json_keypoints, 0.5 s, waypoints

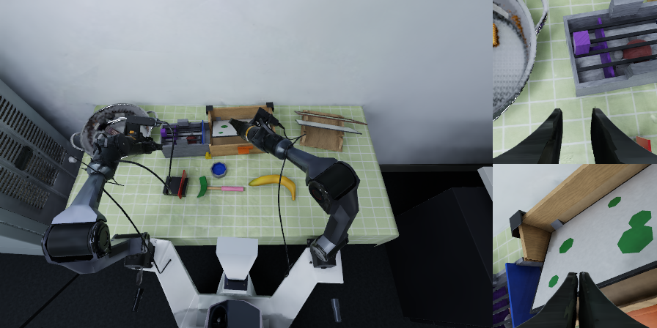R 414 -28 151, 64 31 -70, -22 -80 -56, 0. L 327 288 183, 56 -7 -83, -12 -99 0, 20. Camera -142 -29 938, 46 -2 -89, 0 -100 2
{"right": {"points": [337.5, -65.8, 235.2, 416.4, -20.2, 156.5, 411.9, -36.2, 145.3]}, "left": {"points": [260.7, 296.1, 282.0, 324.9, 268.0, 182.6, 329.8, 307.8, 182.5]}}

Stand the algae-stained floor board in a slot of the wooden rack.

{"right": {"points": [327.2, -86.3, 221.3, 410.6, -27.1, 157.7, 402.7, -36.4, 141.8]}, "left": {"points": [261.6, 295.7, 282.8, 325.2, 267.7, 182.9, 329.8, 307.7, 182.8]}}
